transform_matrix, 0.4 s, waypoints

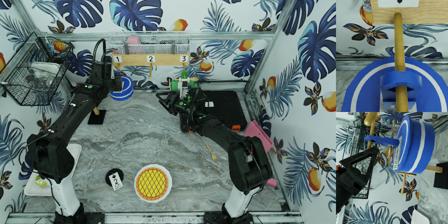R 447 -27 277, 52 85 -10, 15 -21 -97, 48. L 549 193 296, 86 1 -51, 0 -100 -1, 48. Camera -127 -58 898, 63 0 -78, -1 -100 0
right matrix: 0.838 0.152 0.524 0.447 -0.491 -0.209 0.846 -0.027 0.238 -0.966 -0.100 0.277; gripper: 0.048
left matrix: 0.515 0.003 0.857 0.549 -0.005 -1.000 0.007 0.193 0.857 -0.008 -0.515 0.296; gripper: 0.048

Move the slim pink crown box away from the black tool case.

right matrix: 0.924 0.156 0.348 0.403 -0.201 -0.576 0.793 -0.158 0.324 -0.803 -0.501 0.244
left matrix: 0.503 0.004 0.865 0.520 0.005 -1.000 0.001 0.187 0.864 0.003 -0.503 0.294
